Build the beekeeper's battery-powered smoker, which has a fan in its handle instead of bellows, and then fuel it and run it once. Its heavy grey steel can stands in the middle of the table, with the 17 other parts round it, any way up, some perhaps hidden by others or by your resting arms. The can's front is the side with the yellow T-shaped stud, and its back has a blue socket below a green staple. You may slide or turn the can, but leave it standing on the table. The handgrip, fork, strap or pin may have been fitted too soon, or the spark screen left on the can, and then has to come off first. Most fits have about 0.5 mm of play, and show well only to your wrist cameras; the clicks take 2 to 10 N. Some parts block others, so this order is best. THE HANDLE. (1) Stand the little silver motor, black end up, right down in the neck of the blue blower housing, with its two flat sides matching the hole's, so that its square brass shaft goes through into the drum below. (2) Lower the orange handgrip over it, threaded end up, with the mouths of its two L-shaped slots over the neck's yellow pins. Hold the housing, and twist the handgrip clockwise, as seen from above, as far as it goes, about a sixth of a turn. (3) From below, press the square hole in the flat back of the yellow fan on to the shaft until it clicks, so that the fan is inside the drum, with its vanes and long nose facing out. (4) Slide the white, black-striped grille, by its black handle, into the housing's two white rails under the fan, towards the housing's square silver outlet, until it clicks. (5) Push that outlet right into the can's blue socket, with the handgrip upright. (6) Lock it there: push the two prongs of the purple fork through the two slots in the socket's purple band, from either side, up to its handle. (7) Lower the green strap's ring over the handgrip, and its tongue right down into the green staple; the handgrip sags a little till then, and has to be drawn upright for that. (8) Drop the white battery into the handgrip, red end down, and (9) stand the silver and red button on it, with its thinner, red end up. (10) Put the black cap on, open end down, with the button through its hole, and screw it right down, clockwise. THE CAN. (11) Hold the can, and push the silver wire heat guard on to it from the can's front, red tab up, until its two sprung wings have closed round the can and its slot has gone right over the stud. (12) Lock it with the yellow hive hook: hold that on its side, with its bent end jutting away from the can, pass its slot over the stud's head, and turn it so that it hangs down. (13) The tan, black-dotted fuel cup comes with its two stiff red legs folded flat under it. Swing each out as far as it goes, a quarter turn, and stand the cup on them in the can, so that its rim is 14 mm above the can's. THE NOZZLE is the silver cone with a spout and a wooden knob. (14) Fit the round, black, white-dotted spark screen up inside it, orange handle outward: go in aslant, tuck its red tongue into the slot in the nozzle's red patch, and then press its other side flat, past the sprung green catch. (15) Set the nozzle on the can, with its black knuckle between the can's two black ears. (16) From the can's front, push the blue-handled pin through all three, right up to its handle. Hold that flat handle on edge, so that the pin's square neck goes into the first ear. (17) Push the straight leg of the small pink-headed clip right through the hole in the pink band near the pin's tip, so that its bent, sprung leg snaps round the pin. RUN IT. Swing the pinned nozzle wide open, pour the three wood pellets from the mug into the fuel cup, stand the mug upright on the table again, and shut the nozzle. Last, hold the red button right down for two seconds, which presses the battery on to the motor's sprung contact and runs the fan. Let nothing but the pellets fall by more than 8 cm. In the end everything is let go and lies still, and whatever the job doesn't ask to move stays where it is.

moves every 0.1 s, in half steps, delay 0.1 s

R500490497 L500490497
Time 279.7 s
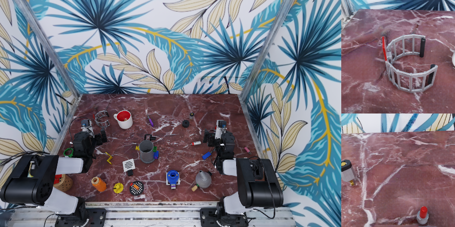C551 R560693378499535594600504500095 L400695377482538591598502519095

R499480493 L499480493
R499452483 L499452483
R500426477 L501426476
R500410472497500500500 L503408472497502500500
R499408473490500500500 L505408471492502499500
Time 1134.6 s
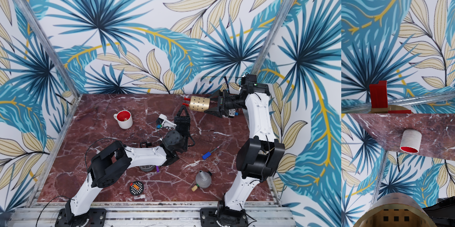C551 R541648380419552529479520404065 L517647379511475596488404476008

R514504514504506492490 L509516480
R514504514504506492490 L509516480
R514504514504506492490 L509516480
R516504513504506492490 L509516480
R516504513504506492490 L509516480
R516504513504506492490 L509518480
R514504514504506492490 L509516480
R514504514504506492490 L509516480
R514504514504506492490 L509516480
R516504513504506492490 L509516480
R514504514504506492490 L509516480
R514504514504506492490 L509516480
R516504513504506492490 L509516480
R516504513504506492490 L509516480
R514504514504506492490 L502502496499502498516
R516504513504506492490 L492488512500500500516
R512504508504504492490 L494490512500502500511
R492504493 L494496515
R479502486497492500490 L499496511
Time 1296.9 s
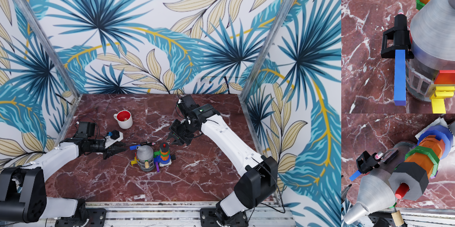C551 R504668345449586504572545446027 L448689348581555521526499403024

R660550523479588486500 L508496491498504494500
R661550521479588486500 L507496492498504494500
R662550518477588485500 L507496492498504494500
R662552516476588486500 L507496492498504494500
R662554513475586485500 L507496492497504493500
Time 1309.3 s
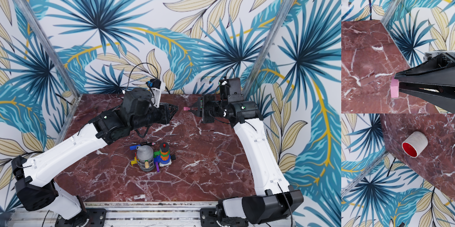C551 R520634364434558547500563423013 L507623355572539557568445451018

R488466494514494504490 L503496500
R489468496512494506490 L503496500
R489466496512494506490 L503496500
R489468496512494506490 L501496502
R492468496514494504490 L501496502
R492468496514496504490
R492468496512496506490
R492468496512496506490
R492470496511496504490
R491470495511496504490
R492468496511496504490
R492470496511496504490
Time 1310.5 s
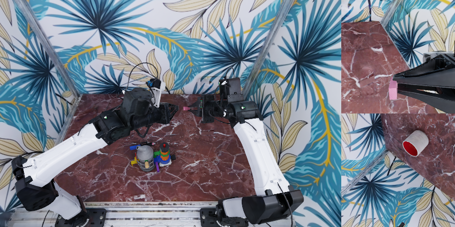C551 R520633364433557547501564423013 L507623355573538557568445451018

R492470496511496504490
R491472495511496504490
R491472495511496504490
R491472495511496504490
R492472496511496504490
R492472496511496504490
R493474495511496504490
R493474495511496504490
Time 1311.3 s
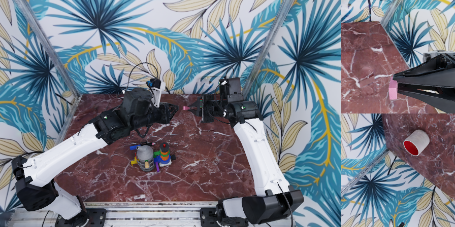C551 R519633364433557547501565424013 L507623355573538557568445451018

R493474495511496504490
R493474495508496504490
R493476495508496504490
R495476494508496504490
R494478492508496504490
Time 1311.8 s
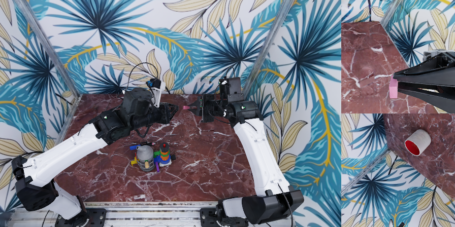C551 R519632364433556548501565424013 L507623355573538557568445451018

R495478494508496504490
R495478494508496504490
R495478494508496504490
R495478494508496504490
R495478494508496504490
R495478494508498504490
R496480495507498502490
R497484497506498501490
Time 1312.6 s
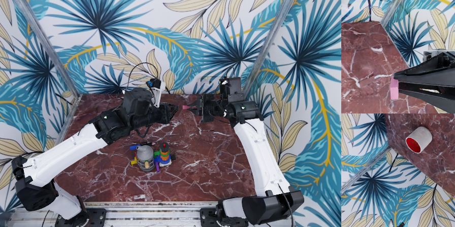C551 R519631364431555548501566425013 L507623355573538557568445451018

R497490497
R499494498
hold
hold
hold
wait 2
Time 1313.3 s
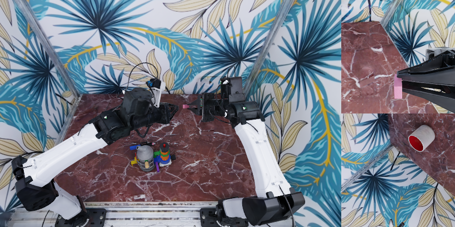C551 R519630363431554548501568426013 L507623355573538557568445451018

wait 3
L507504502
L512506506
L519508508502498499500
L522506508
L519504508
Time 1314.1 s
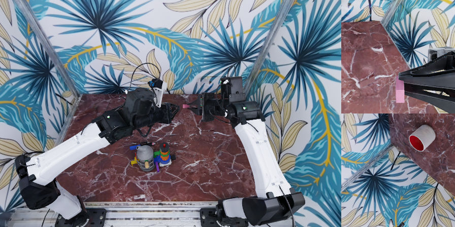C551 R519629363431554548501568427013 L509624356572539557568445451018

L518502509
L516500510
L516500510
L512498506
L511500507
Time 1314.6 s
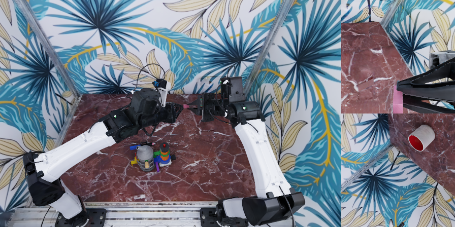C551 R518629363431554548501568426013 L512626358572538558568445452018

L511500507
L511500507
L508500504
hold
L502496499
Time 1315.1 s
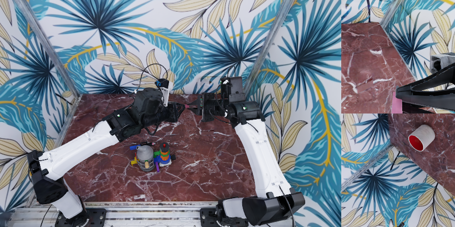C551 R518629363431554548501568426013 L514626359572538558568445451018

L502496499
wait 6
L505500503
L508502507
L513504510
L509506508
L505506506
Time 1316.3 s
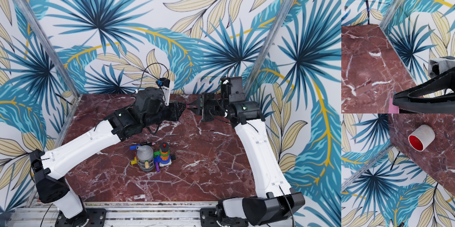C551 R518629363431554548501568426013 L515626360572537558568445451018

L501504502
hold
hold
L498502501500498500482
L500502500500498500482
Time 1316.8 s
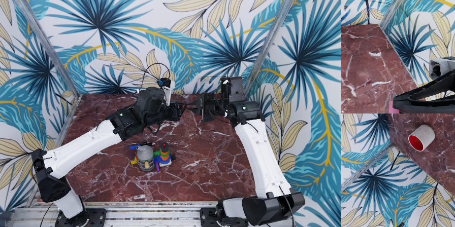C551 R518629363431554548501568426013 L515626361572538558568445451018

L500502500500498500494
L500502500500500500494
L500502500500500500494
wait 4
R500500500500500500514
R500500500500500500514
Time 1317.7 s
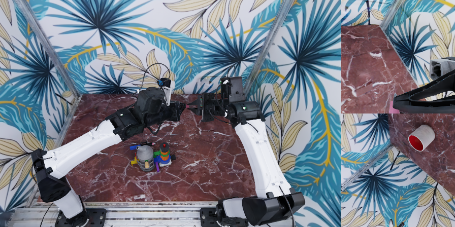C551 R518629363431554548501568427014 L515626361572538559568445451007

R500500500500500500512
L500504500
L500506500
L499506498
L499506498
L499506498
L497506500
L499506498
L499506498
L499506498
L499506498
L499506498
L499506498
L499506498
L498506501
L500504500
L499504498
R505498496 L499504498
R509494492 L499504498
R519488485 L498504501
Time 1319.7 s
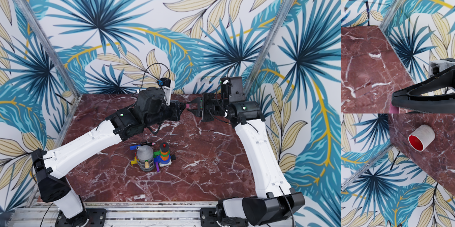C551 R518629363431554548501568426025 L516626361572537559568445451007

R527484476500498500500 L499504498
R520502471496492498500 L500504500
R509524467492486496500 L500504500
R482568468485474494500 L499504498
R463604473479468494500 L497504500
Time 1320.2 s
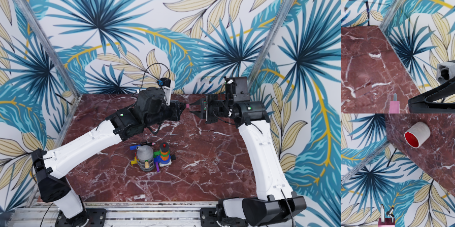C551 R521628360430554546504567426025 L516626361572537559568445451007

R450638479474462493500 L499504498
R438650483471460493500
R441638491477462493500 L493512498494498505494
R445622493481466495500 L485522497488494507494
R454600494487470497500 L465552492474486521494
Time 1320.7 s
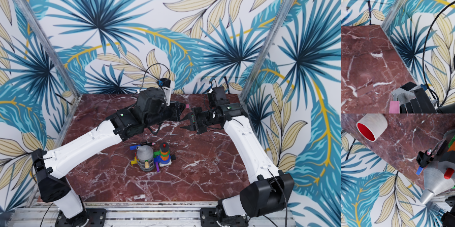C551 R511652355425564518525553419025 L515627361571538559569445453007

R461588493489474499500 L446574490461478531494
R469574494489480499500 L426598488449470542494
R477564493490484498500 L413616485442464549494
R484550493492488499500 L402632484436462554494
R491538495493490501500 L397646475431464558494
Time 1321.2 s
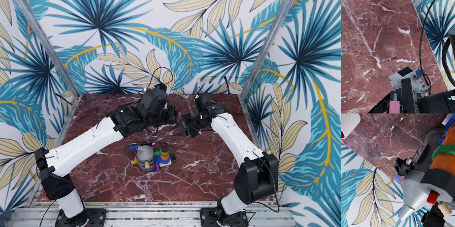C551 R504665355425566504537548420025 L507639359555562556583449475007

R495530494493494501500 L393640476434464558494
R498526491493496501500 L391624477439462555494
R498524491493498501500 L396604476445464550494
R498524491493498501500 L401594472447468548494
R500522490492498499500 L412582474452472542494
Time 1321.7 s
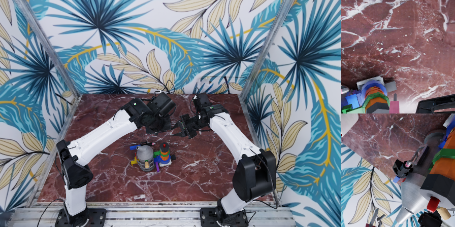C551 R503667355424565503539549422025 L494662357522591535596474507007

R500522490492498499500 L419572476456474538494
R501522489492498499500 L432560473463480530494
R501522489492498499500 L444546476470484524494
R501522489492498499500 L460534479480490516494
R501522489492498499500 L468530482484492513494
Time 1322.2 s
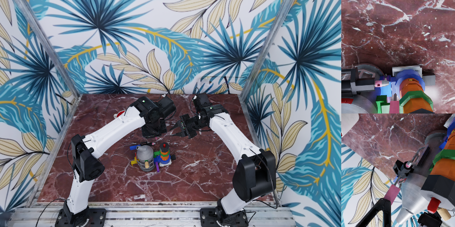C551 R503667355424565503539549422025 L485674355503598519597493522007

R501522489492498499500 L472528484488494510494
R500518490492498499500 L474522487489496509494
R501514494494498499500 L478512492492496506494
R499510496 L478504492492496506494
R501506494 L478502492492496506494
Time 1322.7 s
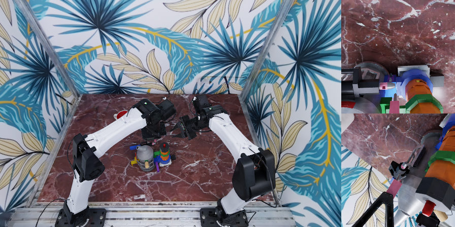C551 R503669355424565501540547421025 L484678354500599516597496523007

R502506496 L477502490492496506494
R502506496 L477502490492496506494
R502506496 L477502490492496506494
R502506496 L477502490492496506494
R502506496 L477502490492496506494
R502506496 L477502490492496506494
R502506496 L477502490492496506494
R500506497 L476502489492496506494
R502504499 L480502491492496506494
L482500491494498505494
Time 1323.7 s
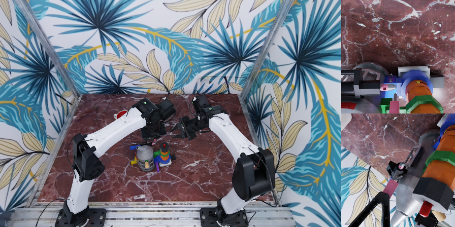C551 R503669354424565500540546421025 L483678355500599516597497524007

L487500490495498504494
L488500492
L488500492
L489498493
L489498493
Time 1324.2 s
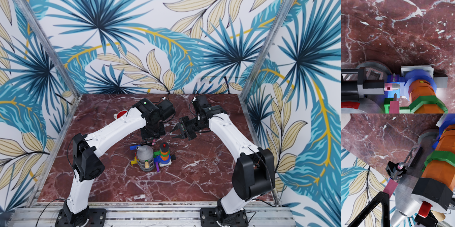C551 R503670354424565499540546421025 L482678354499599515597498525007

L491496495
L489496493
L489496493
L489496493
L489496493
L491496495
L491496495
L492496496
L495496497
L495496497
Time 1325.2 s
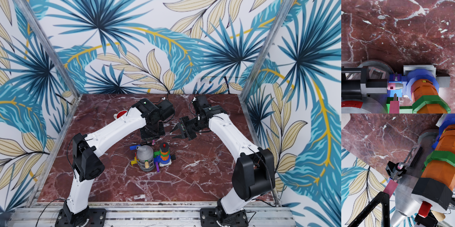C551 R503670354424565499540546421025 L482679354498599514597499525007

L497496497
L497496497
L499496498
L499496498
L499496498
L499496498
L499496498
L499496498
L499496498
L499496498
L497498500
L497500500
L497502500503500500494
L498502501
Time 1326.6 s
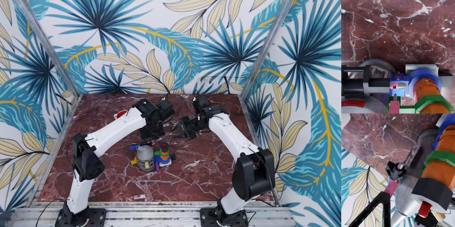C551 R503670354424565499540546421025 L481679353497599513597500526007

L500500503507502499494
L502496506510502500494
L502492506509500498494
L503488507509500498494
L502488506509500498494
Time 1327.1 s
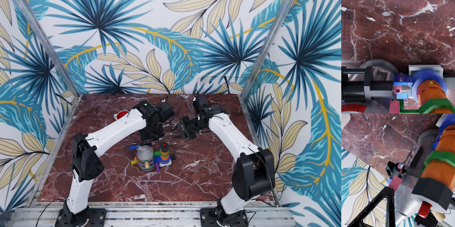C551 R503670354424565499540546421025 L480681353496599512597501526007

L502488506509502498494
L501488504509502498494
L502486506507502499494
L502486506508502501494
L502486506508502501494
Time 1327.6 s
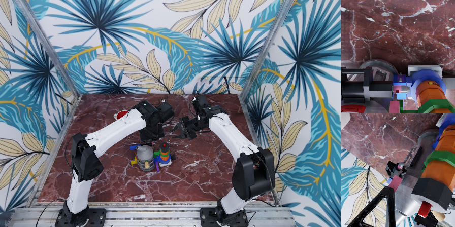C551 R503670354424565499540546421025 L480681353496599512597500526007

L502486506507502499494
L501486507507502499494
L502486506507502499494
L502486506507502499494
L502486506507502499494
L502486506507502499494
L502486506507502499494
L502486506507502499494
L502488506507502499494
L501488507507502499494
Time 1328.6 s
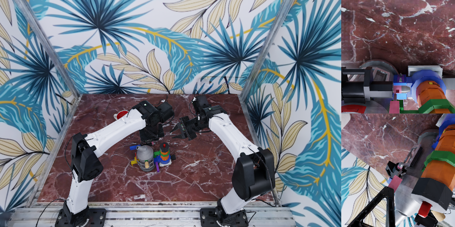C551 R503670354424565499540546421025 L480681353496599513597500526007

L501490507507500499494
L501492507
L503496503
L503496503
L501496502
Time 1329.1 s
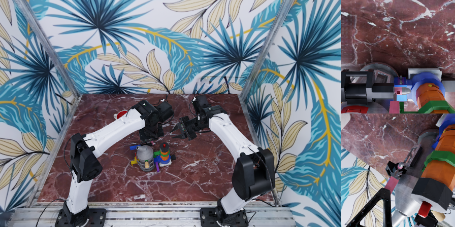C551 R503670354424565499540546421025 L480680354496599515597500526007

L501496502
L503496500
L503498500
hold
hold
